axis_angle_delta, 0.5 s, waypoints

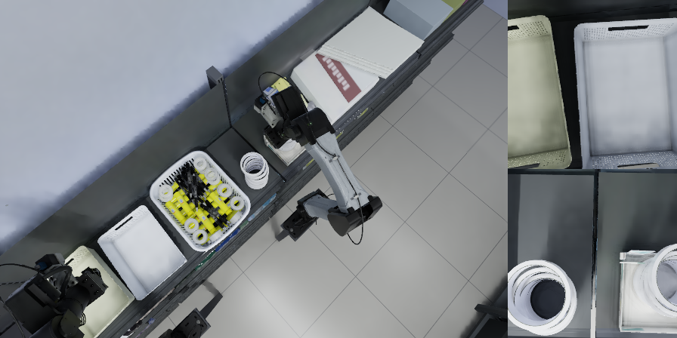R 259 -348 276, 46 2 -89, 2 -100 -1, 32. L 272 291 316, 46 -5 -88, -9 -100 1, 53. Camera 23 -47 1083, 22 -21 -95, -68 -73 0

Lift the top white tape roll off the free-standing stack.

right position: -3.8 3.2 -8.9; rotation: 0.01 -0.34 0.94 4.0; gripper: 3.0
left position: -0.2 -8.0 -1.8; rotation: 0.15 0.81 0.57 8.1; gripper: 5.2
